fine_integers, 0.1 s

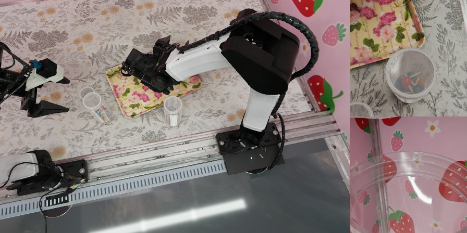R 317 -141 139, 84 -51 -18, 52 85 5, 55. L 181 204 167, -4 -70 -71, -100 5 1, 85. Camera -146 -33 710, 35 -8 -93, -20 -98 1
31736,-14094,13887,5194,16925,-3576,5491,18123,20374,16670,17085,-17971,6955,8493

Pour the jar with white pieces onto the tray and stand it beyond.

32903,-12709,14106,7460,18562,-1194,4025,19268,17753,14714,17564,-17770,7445,7578
